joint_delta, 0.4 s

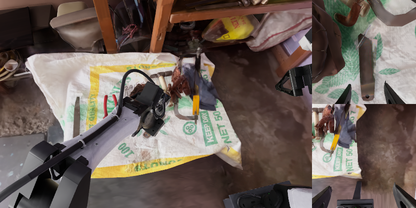R joints -13 77 99 -86 -5 -11, 270 -357 306, 45 -1 -89, -2 -100 0, 92. L joints -40 117 83 -38 3 11, 347 16 45, 22 -24 -95, -77 -63 -2, 50. Camera 73 58 679, 49 -10 -87, -20 -98 0

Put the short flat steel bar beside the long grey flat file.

L500499490518500503501
